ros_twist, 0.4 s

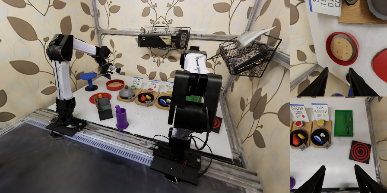R 251 -297 201, 56 0 -83, 0 -100 0, 68. L 450 300 124, 50 0 -86, -86 -6 -50, 51. Camera -390 -300 533, 80 29 -52, 34 -94 0

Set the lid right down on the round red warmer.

right_twist: {linear: {x: 0.000, y: 0.000, z: 0.000}, angular: {x: 0.00, y: 0.00, z: 0.00}}
right_gripper: {position: 0.068}
left_twist: {linear: {x: -0.113, y: 0.000, z: 0.003}, angular: {x: -0.40, y: 0.12, z: 0.93}}
left_gripper: {position: 0.052}
